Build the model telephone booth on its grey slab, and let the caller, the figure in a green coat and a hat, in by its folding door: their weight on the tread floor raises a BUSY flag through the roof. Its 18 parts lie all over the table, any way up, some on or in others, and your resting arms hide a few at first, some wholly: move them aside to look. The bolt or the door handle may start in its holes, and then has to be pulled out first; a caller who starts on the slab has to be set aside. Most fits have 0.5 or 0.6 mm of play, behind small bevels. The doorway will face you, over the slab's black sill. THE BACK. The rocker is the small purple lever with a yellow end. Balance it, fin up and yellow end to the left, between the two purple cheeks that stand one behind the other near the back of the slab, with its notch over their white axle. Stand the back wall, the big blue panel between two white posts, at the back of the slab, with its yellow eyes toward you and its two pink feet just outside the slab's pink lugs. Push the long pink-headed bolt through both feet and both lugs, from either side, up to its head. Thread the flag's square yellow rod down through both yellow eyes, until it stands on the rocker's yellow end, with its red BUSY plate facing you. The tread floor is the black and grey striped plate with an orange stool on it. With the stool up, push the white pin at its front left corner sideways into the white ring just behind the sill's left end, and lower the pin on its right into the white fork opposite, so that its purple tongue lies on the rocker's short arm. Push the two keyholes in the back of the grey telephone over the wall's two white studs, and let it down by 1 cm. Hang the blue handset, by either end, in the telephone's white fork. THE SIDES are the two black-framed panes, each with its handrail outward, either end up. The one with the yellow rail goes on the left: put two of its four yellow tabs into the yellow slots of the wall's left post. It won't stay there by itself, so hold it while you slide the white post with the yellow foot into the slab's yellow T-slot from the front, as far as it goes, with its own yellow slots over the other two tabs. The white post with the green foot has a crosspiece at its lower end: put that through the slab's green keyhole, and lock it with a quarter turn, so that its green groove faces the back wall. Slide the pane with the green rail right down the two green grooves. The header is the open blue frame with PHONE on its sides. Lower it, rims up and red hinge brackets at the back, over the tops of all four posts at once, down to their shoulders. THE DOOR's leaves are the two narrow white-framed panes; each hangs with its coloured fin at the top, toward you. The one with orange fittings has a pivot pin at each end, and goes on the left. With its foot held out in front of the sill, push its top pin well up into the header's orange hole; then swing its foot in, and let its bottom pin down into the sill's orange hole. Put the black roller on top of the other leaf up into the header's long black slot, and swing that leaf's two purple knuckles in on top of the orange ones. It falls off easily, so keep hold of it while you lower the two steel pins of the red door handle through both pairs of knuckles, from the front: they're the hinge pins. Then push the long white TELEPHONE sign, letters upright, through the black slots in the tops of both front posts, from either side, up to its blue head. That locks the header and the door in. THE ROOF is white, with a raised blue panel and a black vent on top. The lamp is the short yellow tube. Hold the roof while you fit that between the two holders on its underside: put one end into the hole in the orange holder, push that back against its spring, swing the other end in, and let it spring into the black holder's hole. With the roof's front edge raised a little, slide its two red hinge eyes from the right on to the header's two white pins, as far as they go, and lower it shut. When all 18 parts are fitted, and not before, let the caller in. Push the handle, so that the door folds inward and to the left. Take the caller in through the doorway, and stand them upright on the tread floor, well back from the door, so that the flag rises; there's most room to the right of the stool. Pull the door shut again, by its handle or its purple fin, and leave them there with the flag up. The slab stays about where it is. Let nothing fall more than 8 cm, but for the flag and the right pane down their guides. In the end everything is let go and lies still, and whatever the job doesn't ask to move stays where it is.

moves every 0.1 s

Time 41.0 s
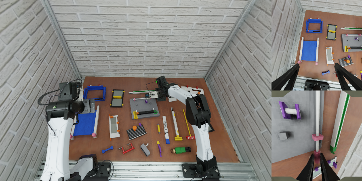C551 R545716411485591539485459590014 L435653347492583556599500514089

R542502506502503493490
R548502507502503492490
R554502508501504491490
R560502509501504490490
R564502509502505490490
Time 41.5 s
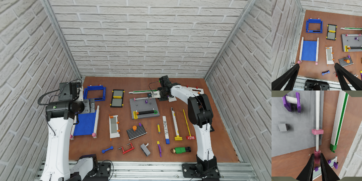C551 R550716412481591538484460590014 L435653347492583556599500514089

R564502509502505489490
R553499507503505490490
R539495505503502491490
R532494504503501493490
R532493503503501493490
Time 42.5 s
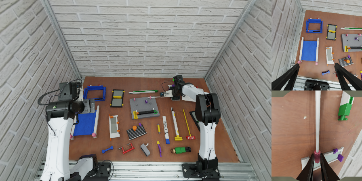C551 R574719417488592538486460591014 L435653347492583556599500514089

R523490501503500495490
R516490500503500495490
R515490500502500496490
R515490500502500496490
R516490500502500496490
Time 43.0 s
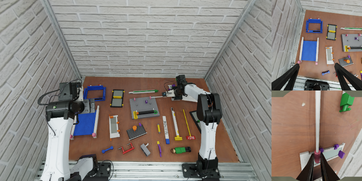C551 R579719417489592539486460591014 L435653347492583556599500514089

R516490501502500496490
R513490501503500496490
R508489501503500497490
R505489501503500498490
R505489501503500498490
R505489500503500498490
R505489500503500498490
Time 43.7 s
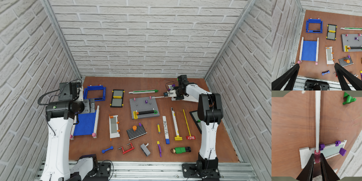C551 R582719417490592538485460591014 L435653347492583556599500514089

R505490500502500498490
R504490500
R502490501
R500492501
R499494500
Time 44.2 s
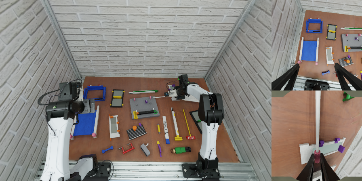C551 R583718417492591540484460590014 L435653347492583556599500514089

R498496500
R498498500
R498499501
R498500501
R498500501
R498500501
R498500501
R498500501
R498500501
R498499501
R498500501
hold
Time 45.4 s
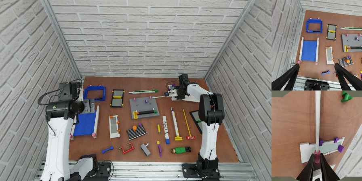C551 R583717417492591540484460590014 L435653347492583556599500514089

R499494498499500500490
R500489494497501500490
R501483495
R501476497
R500473497
R499473496
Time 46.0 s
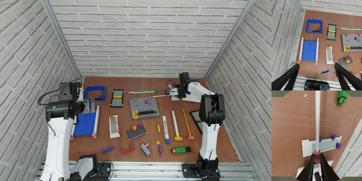C551 R583712416492592538485462591014 L435653347492583556599500514089

R499476491498502500490
R499479487496503500490
R500479475491504499490
R500478465487505498490
R508479458483508497490
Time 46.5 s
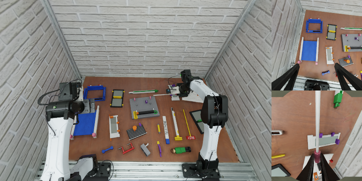C551 R584704410493595531489468594014 L435653347492583556599500514089

R515481454480510496490
R515489464483508496490
R521497470484508496490
R527503475485508496490
R531507480486509496490
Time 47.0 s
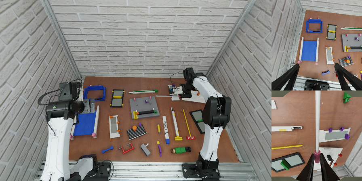C551 R588698401496598517497483598014 L435653347492583556599500514089

R531512483487508496490
R526519486487507497490
R522526488488506497490
R520530490488505497490
R519531490488504497490
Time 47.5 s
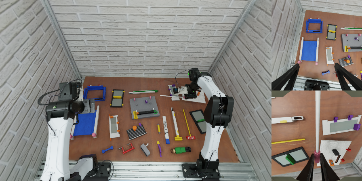C551 R596700398498599510505490599014 L435653347492583556599500514089

R518530489488503497490
R517530489489503497490
R513526493492502497490
R510523497495501498490
R507528499496501498490
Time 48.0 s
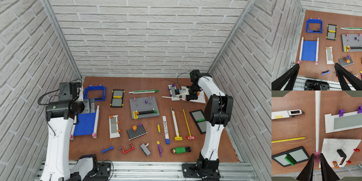C551 R600704398499600507508493599014 L435653347492583556599500514089

R506534499496501498490
R506538498495500498490
R505534497495500498490
R505531494494500498490
R505528491493500498490
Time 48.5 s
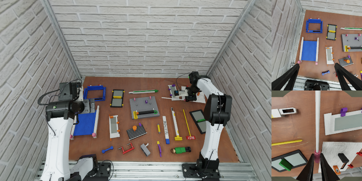C551 R600709399499600508508492599014 L435653347492583556599500514089

R505528489492500498490
R505529488492500498490
R505530487491500498490
R505530486491500498490
R505527488492500498490
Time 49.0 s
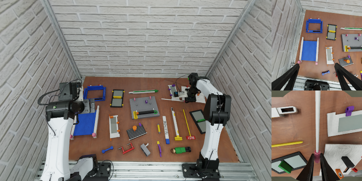C551 R600711398499600506508494600014 L435653347492583556599500514089

R505525488492500498490
R505522490493500498490
R505522490493500498490
R505521490493500498490
R505521490493500498490
R505519491494500498490
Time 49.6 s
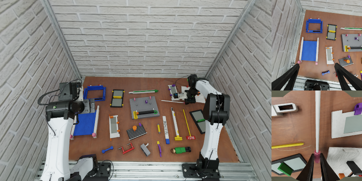C551 R600716397500600502508498600014 L435653347492583556599500514089

R504511493496500499490
R503503497
R501498500
R500498501
R499498501
R499498501
R499498501
R499498501
R499498501
R499498501
R499498501
R499498501
R499498501
R499498501
R499498501
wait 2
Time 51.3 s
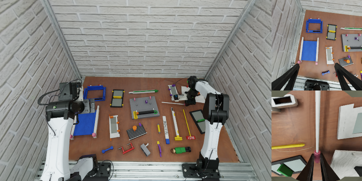C551 R602718395501600500508500600014 L435653347492583556599500514089

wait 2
R500502499
R500505499
R500507499
R500510499499501500490
R501512499
R501515499
R500514499
R500514498
R500514497
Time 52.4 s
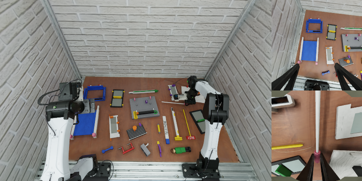C551 R602718396501600501508499600014 L435653347492583556599500514089

R500514496
R500514496
R500512496
R500507498
hold
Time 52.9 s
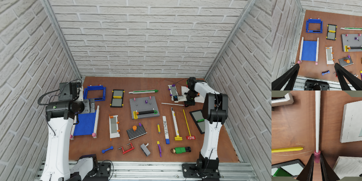C551 R602721395501600499508501600014 L435653347492583556599500514089

R500500500
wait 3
R500501500 L504502502499506501500
L509503505498512503500
R500501500500500500516 L516505509496519505460
R500501500500499500516 L522506512495525506460
R500501500500499500513 L527506514494528506460
L529506513494529505480
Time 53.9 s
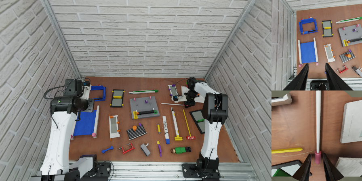C551 R602722395501600499509501600028 L441655351500586552599506492035

R500493495497499500500 L531506512494530505490
R500486489495499500500 L532507511494530505500
R500475490495501500500 L532508509494530505500
R500464494497503500500 L532509508495530504500
R501452498503511500500 L532510506495530504500
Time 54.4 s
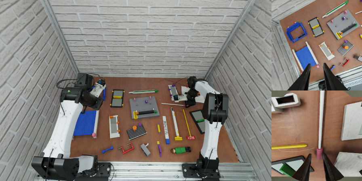C551 R601718394501600496510504599028 L452658356511589543590510457030

R503445498507518500500 L533509505495530504500
R503453497506516500500 L525506502496522502500
R504447495509519500500 L525507501496522502500
R505447492510522500500 L527508500496523502500
R505443487511525501500 L533510501496527502500
